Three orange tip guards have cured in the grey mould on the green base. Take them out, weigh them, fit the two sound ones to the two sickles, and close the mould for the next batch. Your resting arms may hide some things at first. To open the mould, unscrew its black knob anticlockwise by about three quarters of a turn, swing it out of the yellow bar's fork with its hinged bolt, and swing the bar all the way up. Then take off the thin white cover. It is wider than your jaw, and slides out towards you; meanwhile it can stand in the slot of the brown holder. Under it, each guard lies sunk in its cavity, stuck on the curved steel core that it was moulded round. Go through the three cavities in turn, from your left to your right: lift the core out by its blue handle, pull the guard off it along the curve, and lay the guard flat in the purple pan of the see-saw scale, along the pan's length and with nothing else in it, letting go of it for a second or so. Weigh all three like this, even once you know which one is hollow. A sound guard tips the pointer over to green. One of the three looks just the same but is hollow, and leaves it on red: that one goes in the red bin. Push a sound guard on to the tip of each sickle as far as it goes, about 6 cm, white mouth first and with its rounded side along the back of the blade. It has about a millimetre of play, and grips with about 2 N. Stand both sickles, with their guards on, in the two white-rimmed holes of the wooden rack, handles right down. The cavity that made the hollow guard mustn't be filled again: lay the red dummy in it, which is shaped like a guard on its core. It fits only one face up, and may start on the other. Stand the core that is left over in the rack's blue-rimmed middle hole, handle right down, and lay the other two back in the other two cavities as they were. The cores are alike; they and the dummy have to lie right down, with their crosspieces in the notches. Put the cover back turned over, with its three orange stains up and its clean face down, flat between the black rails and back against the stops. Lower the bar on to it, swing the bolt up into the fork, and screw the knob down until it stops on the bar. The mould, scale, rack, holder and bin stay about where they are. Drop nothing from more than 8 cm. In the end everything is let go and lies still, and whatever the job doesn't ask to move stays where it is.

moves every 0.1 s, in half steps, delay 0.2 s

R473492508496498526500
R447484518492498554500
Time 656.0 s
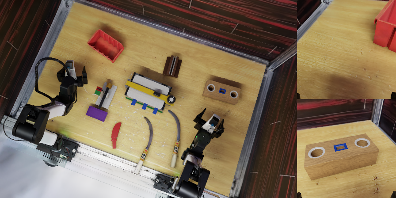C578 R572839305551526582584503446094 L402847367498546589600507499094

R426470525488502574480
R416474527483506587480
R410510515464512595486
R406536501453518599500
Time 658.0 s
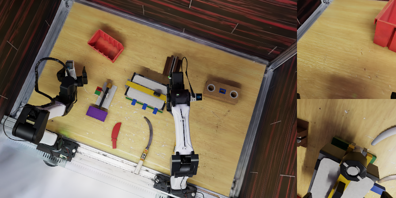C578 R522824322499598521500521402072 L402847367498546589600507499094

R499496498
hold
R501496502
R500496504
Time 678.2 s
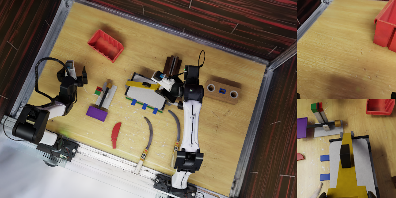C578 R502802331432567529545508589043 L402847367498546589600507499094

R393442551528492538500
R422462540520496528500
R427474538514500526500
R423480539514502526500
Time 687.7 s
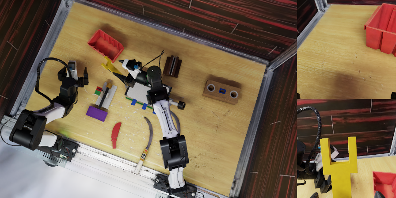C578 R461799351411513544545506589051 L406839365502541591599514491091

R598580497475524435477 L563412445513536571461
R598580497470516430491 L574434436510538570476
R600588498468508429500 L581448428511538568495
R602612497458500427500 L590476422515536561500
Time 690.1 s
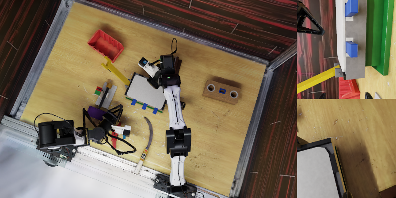C578 R495834353456583535562500579000 L462841315560518578492598484040

R501504502 L499506498
R500506500 L499506498
R500506500 L499504498
R500504500
R499506498
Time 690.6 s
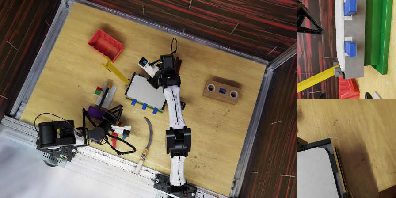C578 R495834354456582535562499579000 L462842315560518578491598484040

R499506498
R499506498
R499506498
R499506498
R501506497
R502506499
R500504500
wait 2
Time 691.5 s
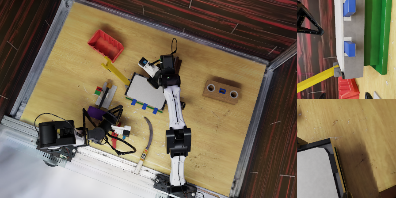C578 R495834354456582535562499579000 L462842315560518578491598484040

R497518499
R495534498
R492544497
R493540499
R492526506
R493520508
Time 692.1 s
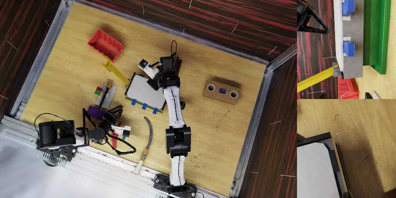C578 R495840352456583534562501579000 L462842315560519578491598483040

R486512493
R481510478
R478502466
R475498461
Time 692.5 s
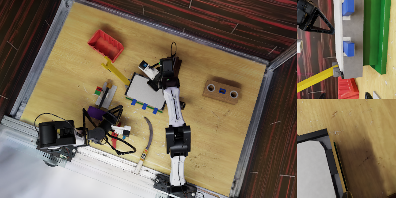C578 R495843352456582535562500578000 L462842315560519578491598483040

R478498462
R482498471
R486498474
R486500474
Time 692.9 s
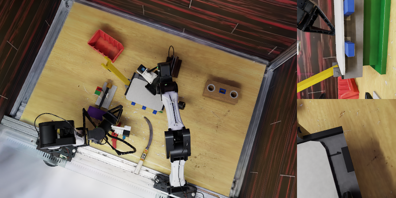C578 R493843348455582537562499578000 L462842315560519578491598483040

R484500470
R482500466
R482502466495498498500
R484502470495498498500
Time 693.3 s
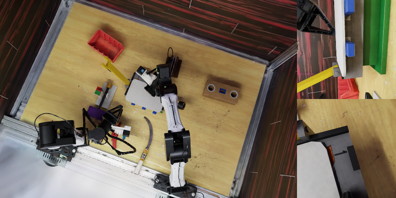C578 R492843347456581538562498578000 L462842315560519578491598483040

R488504475495498498500
R490504478493498499500
R491504480493498499500
R491504480493498499500
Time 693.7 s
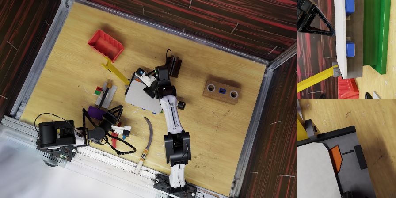C578 R491842345456581538562497578000 L462842315560519578491598483040

R491504480493498499500
R491504480493498499500
R492504482493498499500
R497504488
R504504498
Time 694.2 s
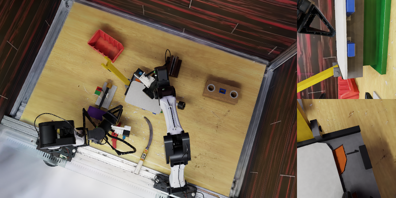C578 R490842344456582537562498579000 L462842315560519578491598483040

R507504501
R505504502
R505504502
R505504502
R505504502
R504504500
R503504501
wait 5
L513504514
L522506523497502499500
L529506531
L529510531497504499500
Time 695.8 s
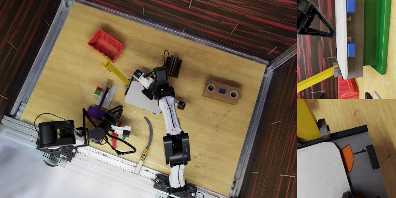C578 R489842343456582535561499579000 L462842315560518578491598483040

L522514519
L520516515499506503500
L520512515
L522510519
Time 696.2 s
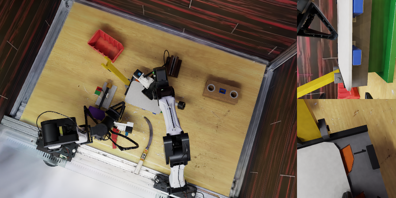C578 R489842343456582535561499579000 L465842319560518578493598482040

L522506519
L521506517
L519506518
L515506513
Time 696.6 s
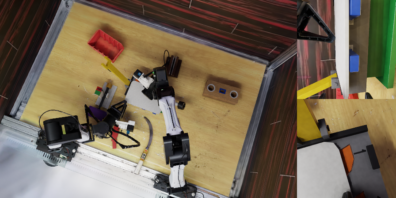C578 R489842343456582535561499579000 L467843321560519578493598482040

L511506510
L510504507
L510504507
L510504507
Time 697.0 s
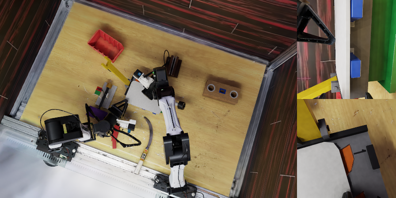C578 R489842343456582535561499579000 L468843322561519577493598482040

L510504507
L507504506
L503502503
hold
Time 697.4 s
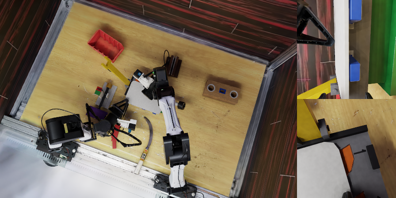C578 R489842343456582535561499579000 L468844322561519577492598482040

hold
hold
L499494503498500501486
L499488503498498501486
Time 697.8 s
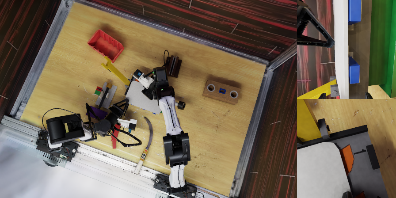C578 R489842343456582535561499579000 L469844323561519577492598482040

L499482503498498501479
L499474503499500498486
L499472503499500498479
L499472503499498498486
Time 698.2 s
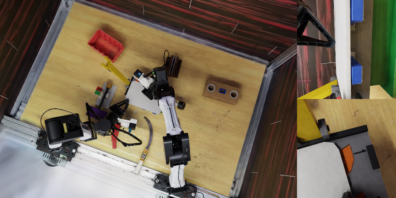C578 R489842343456582535561499579000 L469843323561519577491598482017

L500468504500498496495
L499476503500498496495
L499484503501498497495
L499488503
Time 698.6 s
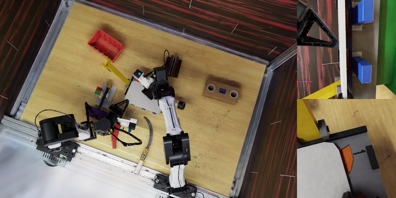C578 R489842343456582535561499579000 L469841323562520576491598482005

R499504498 L499488503
L499486503
L499488503
R502504499 L499490503
R502504499 L498494501
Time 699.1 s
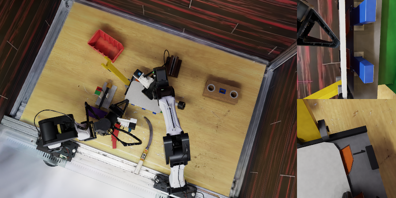C578 R489842343456582536561499579000 L469840323562520576491598482005

R502504499
R501504497
R501504497
R501504497
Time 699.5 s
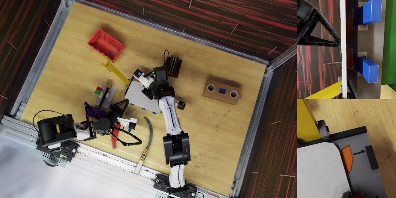C578 R489842343455582536561499579000 L469839323562519576491598482004

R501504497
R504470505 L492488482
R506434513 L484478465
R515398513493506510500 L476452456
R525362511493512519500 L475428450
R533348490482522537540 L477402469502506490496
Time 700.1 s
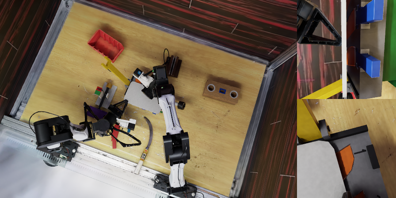C578 R489840343456584532561502579000 L468837321562520576490598482004

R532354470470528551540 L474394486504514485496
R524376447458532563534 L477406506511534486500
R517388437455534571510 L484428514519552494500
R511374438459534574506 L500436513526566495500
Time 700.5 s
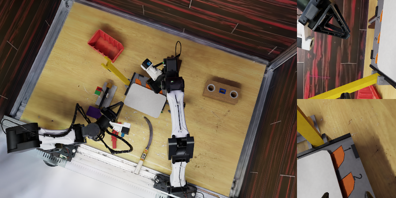C578 R496822343448580529568519570040 L464815317566508574504599486000

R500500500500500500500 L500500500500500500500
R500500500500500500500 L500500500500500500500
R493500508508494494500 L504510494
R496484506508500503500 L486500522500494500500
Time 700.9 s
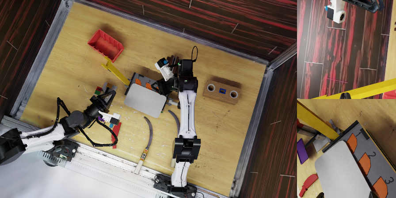C578 R501819337436574521571547552047 L459804322574497567510599493000

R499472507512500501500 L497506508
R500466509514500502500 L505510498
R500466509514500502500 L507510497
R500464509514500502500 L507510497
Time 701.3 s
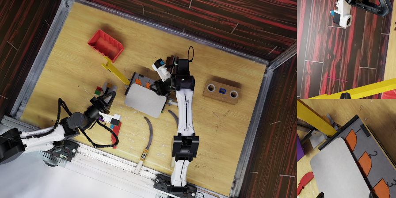C578 R500822337437576518571547552047 L458803324571496570512599494000

R500466509514500502500 L508540490493500510540
R499466507514500502500 L509570481490498516540
R498468505512500501500 L510582478488498517525
R498472501510500502500 L502592479490492516500
R499480498 L497588484492488512500
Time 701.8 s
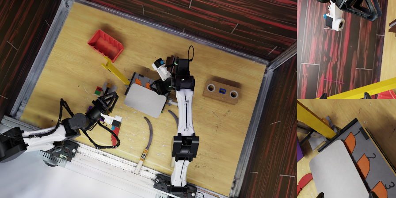C578 R500821338437575520571545554047 L460808322573501569507599492038

R499492498 L496576486495488509500
L495572489495486504500
R500508500 L497562493496484500500
R500508500 L498558492496486500500
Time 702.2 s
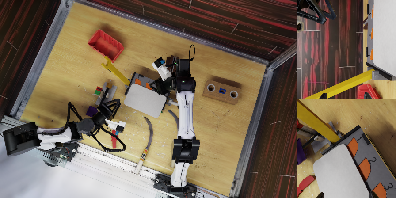C578 R500817338436574523571543556047 L461824318570512570496599487039

R500506500 L497534497497488497500
R500506500 L496522500498490495500
R500506500 L495522498498490495500
R500506500 L498532496497492497500
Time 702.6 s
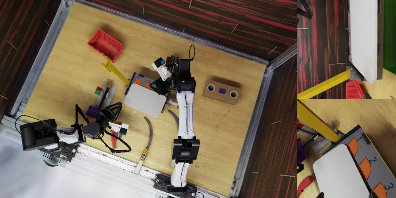C578 R500817338436574523571544556047 L462834317567517573492598485039

R500506500 L498530495496494500500
R500506500 L498520496497494497500
R500506500 L498514496498494496500
R501504502 L501518497497494497500
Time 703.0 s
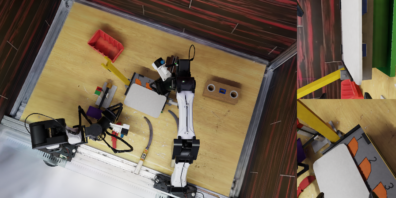C578 R500818338436574523571544556047 L462838316564519574491598483039

L501518497
L501516497
L501512497
L501506497
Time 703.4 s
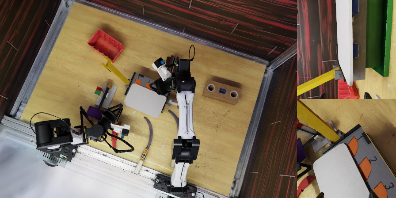C578 R500818338436574523571544555047 L462841316563520575491598482039

hold
hold
hold
hold
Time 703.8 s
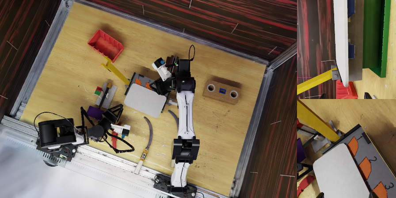C578 R500818338436574523571544555047 L462842316563519575492598482039

hold
hold
hold
hold
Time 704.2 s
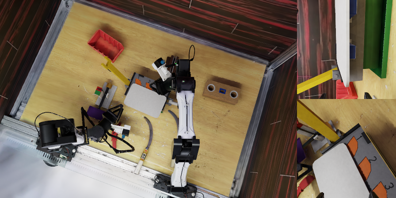C578 R500818338436574522571544555047 L462842316563519576493598481039

hold
hold
hold
hold
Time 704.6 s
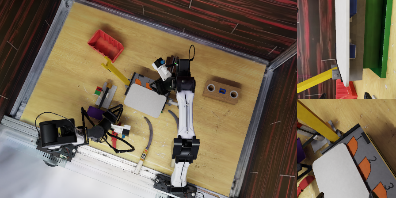C578 R500818338436574522571544555047 L462842316562519576493598481039

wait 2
L514504511
L523506520
L529506524
L522504525499500498500
L519504522
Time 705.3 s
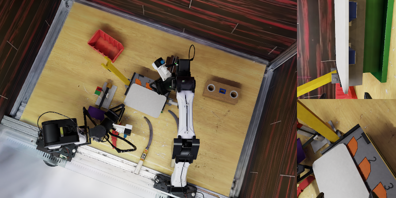C578 R500818338436574523571544555047 L465843317562518576494598481039

L515506519
L513506518
L512504517
L512506517
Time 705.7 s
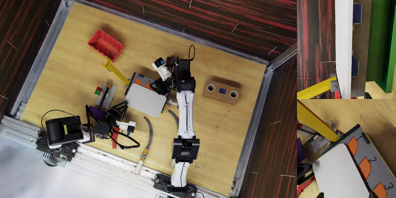C578 R500818338436574523571544555047 L468843320562518577495598481039

L509504516
L505504511
L502504508
L502502505
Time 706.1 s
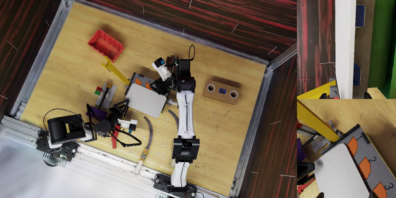C578 R500818338436574523571544555047 L470844322562518577496598480039

L501502506
L500502504
L498504505
L500504504
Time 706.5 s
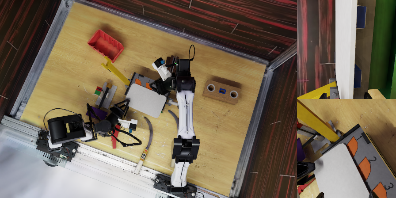C578 R500818338436574523571544555047 L470844322562518576496598480039

L499504503
hold
hold
hold
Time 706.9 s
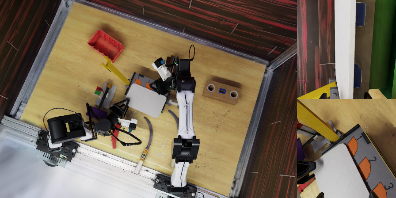C578 R500818338436574523571544555047 L470844323562518576495598481039

L498496501501500502487
L498488501501498502487
L499482503500498500480
L499474503500498500486
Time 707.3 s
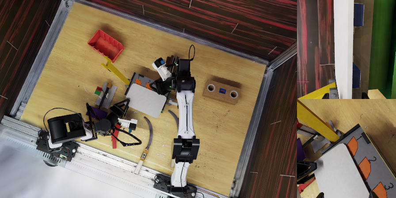C578 R500818338436574523571544555047 L470844323563519576494598481030

L500466504501498497479
L500466504501500497486
L502474504500498496494
hold
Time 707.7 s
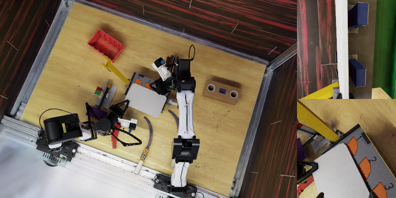C578 R500818338436574523571544555047 L470841323563518576494598482006

hold
hold
hold
hold
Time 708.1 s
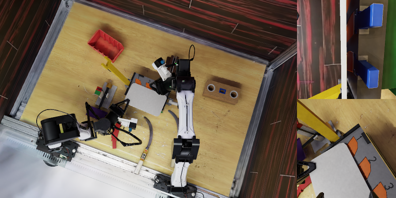C578 R500818338436574523571544555047 L470840323563517576493598483004

hold
hold
hold
hold
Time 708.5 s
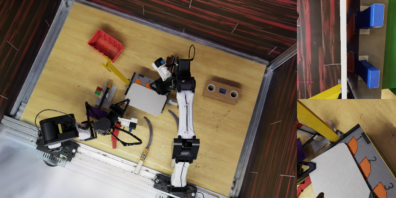C578 R500818338436574523571544555047 L470839323563518576493598482004

hold
hold
hold
R510456482491514513500 L491484484
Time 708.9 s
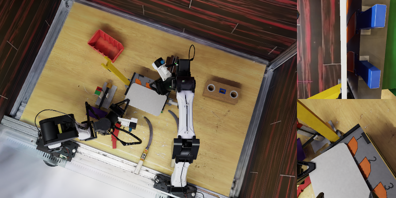C578 R500818338436574523571544555047 L470839323563518576494598481004

R519412465483530525500 L483470468
R521374440477536537500 L476440456
R516344420480536542500 L478412453
R497332402482532548500 L487378471506510484496
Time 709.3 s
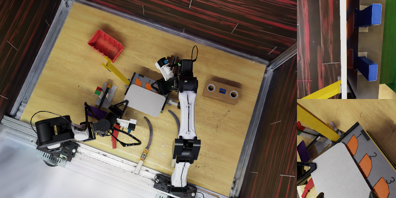C578 R503815337434572523572551546047 L468839320562521576491598480004

R483340391481532550500 L493364490506520475496
R478360385478530552500 L500362509511536466496
R481374386476532553500 L506360519517552464496
R485378390478532552500 L510352522525562458496
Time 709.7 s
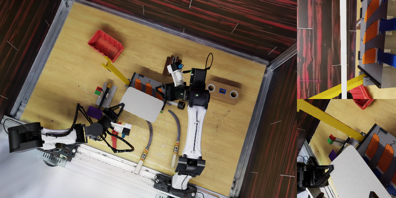C578 R505791324426559532567568529047 L465822316567517572496598480004

R488380391479532551500 L516340510532572450496
R491378394483530550500 L526322490539578447496
R492378396485530549500 L534292473548582441496
R492416429488518536500 L546276451554588440496
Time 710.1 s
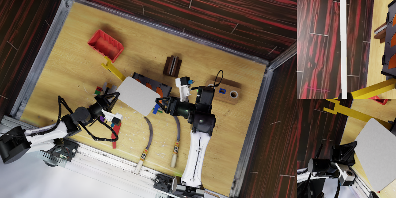C578 R504773307420545541553584510047 L462811326580507559506598481004

R491456460491508524500 L547280435560592440496
R493490490493502514500 L532334435552572454496
R497504503494500507500 L513388441541548468496
R499504503 L495426452531526477496
